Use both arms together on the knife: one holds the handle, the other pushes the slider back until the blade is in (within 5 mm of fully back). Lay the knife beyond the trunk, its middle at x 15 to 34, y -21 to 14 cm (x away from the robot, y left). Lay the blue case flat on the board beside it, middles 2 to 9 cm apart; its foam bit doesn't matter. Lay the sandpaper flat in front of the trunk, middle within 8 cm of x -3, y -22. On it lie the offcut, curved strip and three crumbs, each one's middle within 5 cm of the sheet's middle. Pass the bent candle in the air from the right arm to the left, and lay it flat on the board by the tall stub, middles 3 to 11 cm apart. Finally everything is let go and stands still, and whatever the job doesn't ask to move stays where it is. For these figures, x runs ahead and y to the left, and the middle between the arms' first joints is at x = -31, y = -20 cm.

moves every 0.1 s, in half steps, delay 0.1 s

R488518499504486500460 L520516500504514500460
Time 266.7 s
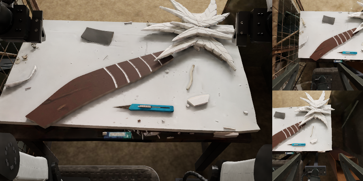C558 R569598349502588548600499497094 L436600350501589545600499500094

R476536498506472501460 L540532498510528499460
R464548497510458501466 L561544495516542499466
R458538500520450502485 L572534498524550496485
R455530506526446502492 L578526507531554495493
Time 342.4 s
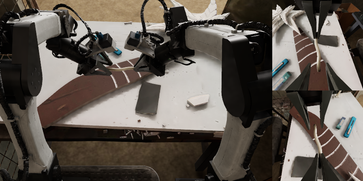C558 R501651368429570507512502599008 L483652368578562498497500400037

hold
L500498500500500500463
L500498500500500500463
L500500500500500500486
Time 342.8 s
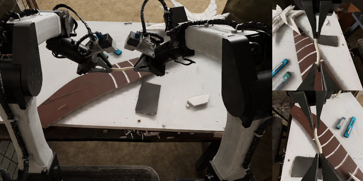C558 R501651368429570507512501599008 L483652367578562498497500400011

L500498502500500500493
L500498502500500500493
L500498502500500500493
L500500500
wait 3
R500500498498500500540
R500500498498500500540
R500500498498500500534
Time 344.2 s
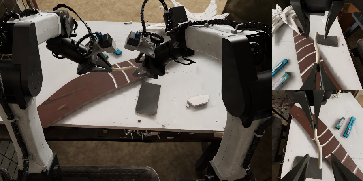C558 R501651369429570508512501599053 L483652367578562498497499400008

hold
R526494496
R553488495500500498500
R579488487501494490500 L484498503
R592488480501490484500 L466496503
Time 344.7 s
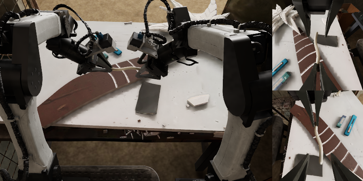C558 R505652368429571506512503599053 L483652367578562498497499400008

R593486474502484480500 L451494504
R591492468504478472500 L429490512502490500493
R594500464503474466500 L416488519502480500493
R586506463503476464500 L422488517500478500493
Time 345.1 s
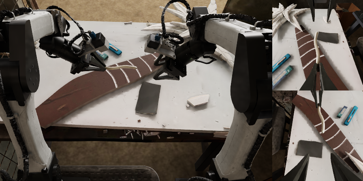C558 R519651365435576502506502600053 L476652369578562500501500400008

R588508462503474462500 L434490522500474500493
R594512458502474460500 L445492527500470500493
R590508464503476462500 L455492528500470500493
R594504464503476462500 L455494532502466500493
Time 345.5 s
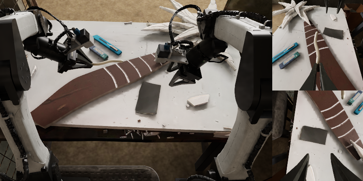C558 R530654361447584496495502600053 L466653373578562510514499401008

R598504462506474460500 L455490536502462500493
R590504464503476462500 L457484536504464500493
R594514460504476460500 L454478542508460503493
R594524454502476460500 L450472544510458503493
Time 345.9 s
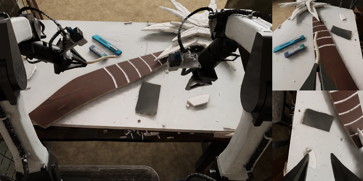C558 R542655359460592496485498599053 L460656377576562520530495405008

R591528452499478462500 L452472542510462505493
R574542460499482468500 L441474549512456505493
R557554473500486474500 L435478555509450507493
R538546483502490482500 L427480558509444509493
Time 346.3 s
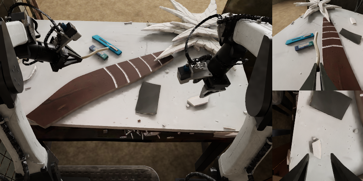C558 R552659353473596493476500597053 L455656381572561533546493412008

R530528497503494486500 L420476565511442511493
R524514504505496488500 L418474569513440511493
R522510500503498490500 L415472571513438511493
R520510498501500490500 L411470571513436513493
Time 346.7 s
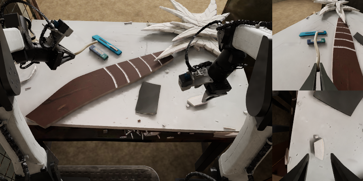C558 R554662352476597493472500596053 L448658388562563548566491426008

R518510496499500490500 L409466572513436513493
R515508493499500492500 L407464572515436513493
R510506495 L404464570515434513493
R506502497 L404470568513434513493
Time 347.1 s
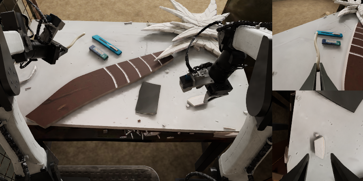C558 R556663352479598493472501596053 L440658395546565561583492445008

L402476566513432511493
L400492567511432511493
L402506566511434511493
L421506555511448511493
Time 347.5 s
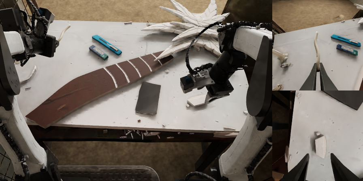C558 R557664351480598493472501596053 L430659402527566570595494469008

L434504544513462511493
L446498539517472514493
L455500536519478514493
L459502531517482512493
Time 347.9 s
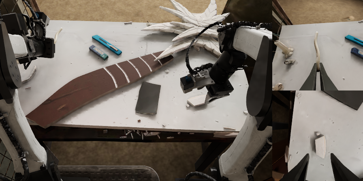C558 R557664351480598493472501596053 L425665405517567572598494483008

L466504525515484511493
L468500521513486511493
L470496519513488511493
L470496517513488511493
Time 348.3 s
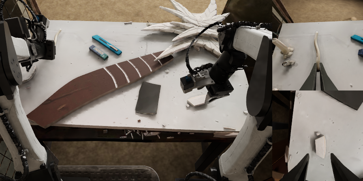C558 R557664351480598493472501596053 L424669406515566573599494486008

L472498518513488511493
L473500516511488511493
L473498516511488511493
L473492516511490511493
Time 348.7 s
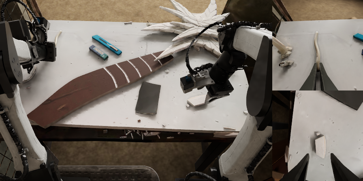C558 R557664351480598493472501596053 L423671407514566574599494486008

L473492516511490511493
L473490514511490511493
L473490514509490511493
L475490512509490511493
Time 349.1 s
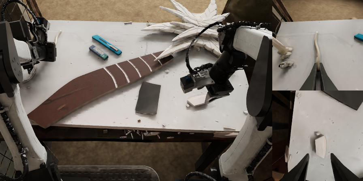C558 R557664352480598493472501596053 L423672407514565574599495486008

L475490512509490511493
L477490510509490509493
L481490510507492507493
L487490509506496505493
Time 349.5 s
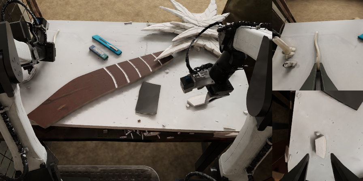C558 R557664352480598493472501596053 L421671408510564576599498489008

L493492505
L498496504
hold
hold
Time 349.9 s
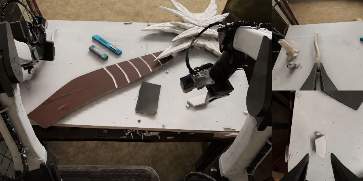C558 R557664352480598493472501596053 L420671409508563577600500490008

hold
R499512510 L502498500500500498521
R498522518 L502498500500500498521
R498534518 L502498500500500498515
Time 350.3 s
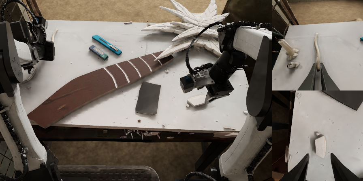C558 R557664352480598493472501596053 L420671409507563577600500490020

R499544516
R499550510 L502474500
R500550500 L502448500
R499548494 L495426484488502501500
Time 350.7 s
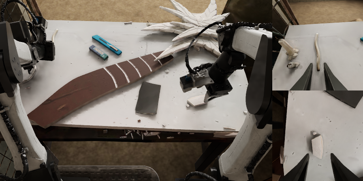C558 R557666354480598496472498596053 L420671408508563577600500490028

R499546494494500499500 L491400471478504502500
R498540496494500499500 L492398475484506505500
R499540494494500501500 L488418459475508508500
R499538494492500501500 L486458434461508509500
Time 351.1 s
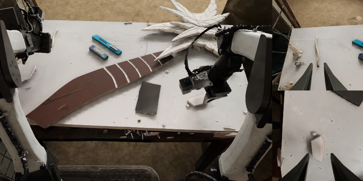C558 R557668354480598497472498596053 L420661408509568573599499489028

R499540492492500501500 L483486418447510507500
R497540490492500501500 L482488410445510509500
R499536490492500499500 L482486408445512511500
R499534492492500499500 L482494404441512511500
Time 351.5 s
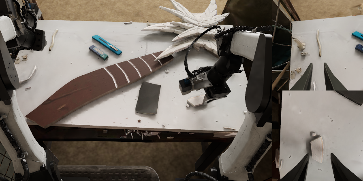C558 R557669354480598496472498596053 L417658401508581558599499487028

R499532492492500499500 L485500400439514511500
R499532492492500499500 L483508398437514509500
R499532492492500499500 L487524396437512509500
R501526492494500499500 L489532399439510507500
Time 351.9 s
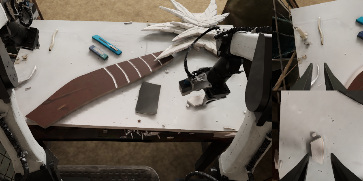C558 R557670353480598495472499596053 L413655393505592539598502483028

R500516496 L492526407445510505500
R502504500 L494516427460510502500
L497512442470508501500
L498514452476506500500
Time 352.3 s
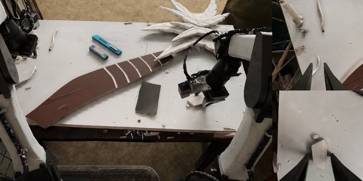C558 R557673352480598493472501596053 L412659386503598522598502480028

L498516458478506500500
L499520462480506500500
L499520462480504500500
L499520462482504500500
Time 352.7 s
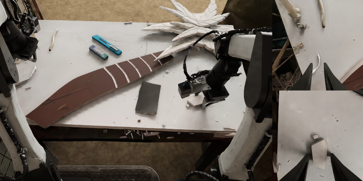C558 R557673352480598493472501596053 L411661384502598518598502479028

L501518462482504498500
L503516462482504498500
L503514462484504499500
L503514464484504497500
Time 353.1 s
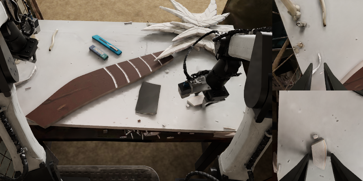C558 R557673352480598493472501596053 L411662384501599517598503479028

L505512464484504497500
L505512464484506497500
L505512466484504497500
L505510470486502497500
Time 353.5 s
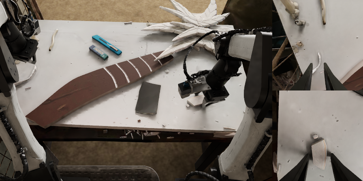C558 R557673352480598493472501596053 L411662382501599515597502478028

L504506480490502497500
L503502488
L500500496
hold
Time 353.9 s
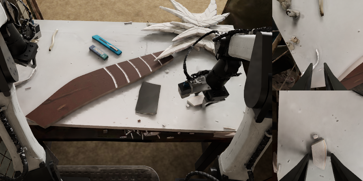C558 R557673352480598493472501596053 L411664379503600509597500476028

hold
hold
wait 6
R500502500500500500460 L495504508502492500500
R500502500500500500460 L491510511502486500500
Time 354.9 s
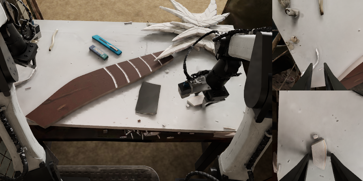C558 R557673353480598494472501596044 L411664379503600509597499476028

R500502498498500500466 L493524511502486500500
R500502498498500500471 L493534511504488502500
R502502498498500500471 L495530512506490503500
R502502498498500500471 L497526508506492503500
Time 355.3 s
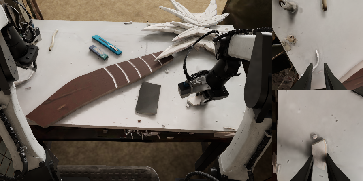C558 R557673353480598494472500596030 L411667378503600507598498480028

R500476498 L497520510506494503500
R500450498 L497516510506494503500
R492432501498514500490 L497512512506494503500
R484414503498528500490 L497510512506496503500
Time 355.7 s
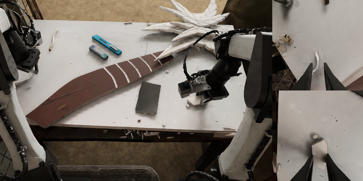C558 R557672353480598494473501596030 L411671378503600507598498480028

R474418502500542500490 L497510510504496502500
R464428499500550500490 L497510508504496502500
R460444498498554502490 L497510508504496502500
R460456496498556502490 L497506506504496502500
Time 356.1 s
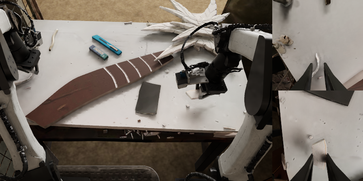C558 R554666355480598498489500599030 L411672378503600508598498480028

R462464497498558502490 L497504508504496502500
R462468499500560502490 L497504508504496502500
R463470507504560502490 L497502508504496502500
R465470513506560503490 L499502506
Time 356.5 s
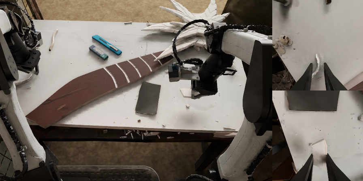C558 R549664354481598499515504599030 L411672378503600508598499481028

R467470515508560501490 L500502504
R466468517510560501490
R468468517510562499490
R468468519510562499490
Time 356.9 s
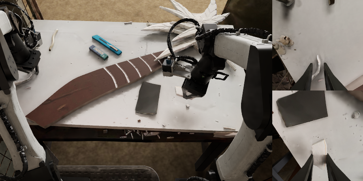C558 R543665354482598503541505591030 L411673379502600509598500482028

R470470521510562499490
R470470521510562499490
R470470521512562501490
R470468521512562501490
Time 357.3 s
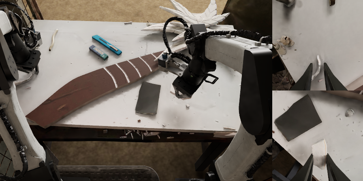C558 R538665354485599506564505577030 L411673379502600509598500483028

R470466521512562501490
R470466523512562499490
R470466525514562499490
R469464527514562499490
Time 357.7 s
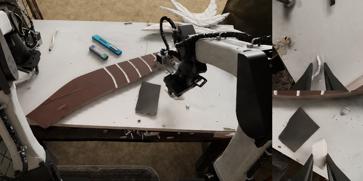C558 R533665354489599509582504557030 L411673379502600509598500483028

R469464529514562499490
R469464531514562501490
R469464537516562501490
R466466539514562501490
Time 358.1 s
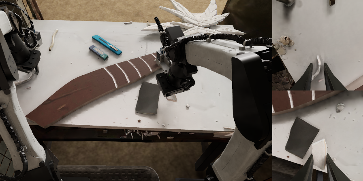C558 R529665354494599512594502533030 L411673379502600509598500483028

R467474537514562499490
R467478533512562499490
R471492528510556499490
R477498528510550499490
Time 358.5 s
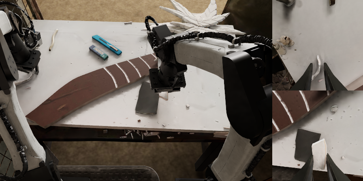C558 R524665356499599514600500507030 L411673379502600509598500483028

R484496527510536499490
R487494529512524499490
R489492531514514501490
R489492531514508501490
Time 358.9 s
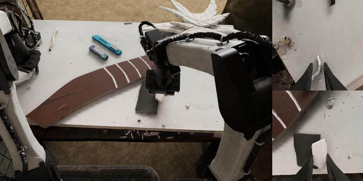C558 R523668356502599513600499491030 L411673379502600509598500483028

R492490527512506501490
R494488522510504499490
R496486518510504499490
R496486518508504499490
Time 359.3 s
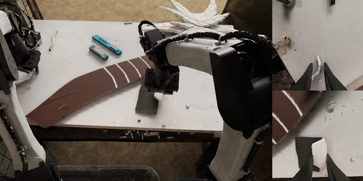C558 R522669357502599515599500489030 L411673379502600509598500483028

R497486516508502499490
R497486516508502499490
R497494514508502499490
R495500514506502499490
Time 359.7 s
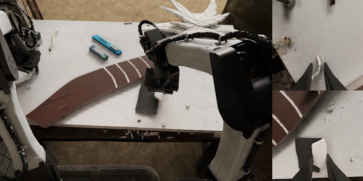C558 R522669358502599516599500488030 L411673379502600509598500483028

R495502510
R497508506
R497510506
R498510502
